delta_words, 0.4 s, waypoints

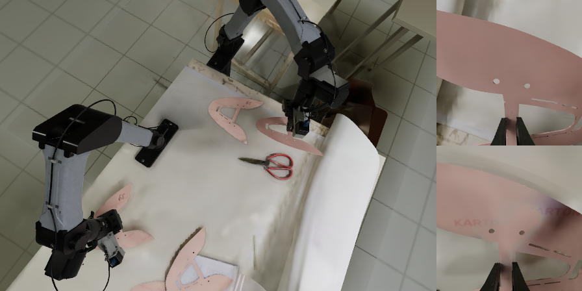R -336 737 -31, 1 100 5, -88 4 -48, 15. L 244 656 277, -11 87 -47, -98 -3 19, 13. Camera 787, 0 95 31, 100 0 0

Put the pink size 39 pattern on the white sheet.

R right 137 up 18 away 60 tipnear 2 cw 15 tipleft 1 close 7 L right 0 close 7
